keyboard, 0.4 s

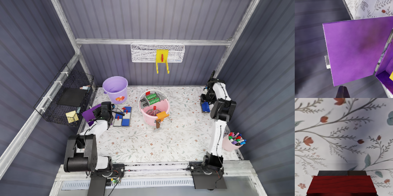R 494 815 624, 0 100 1, 99 0 -11, 56. L -362 725 476, -72 44 53, 28 89 -36, 0. Camera 878, 1 76 64, 100 -1 0

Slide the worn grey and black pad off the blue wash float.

R> a34 f3 w5 e16 j1 x41
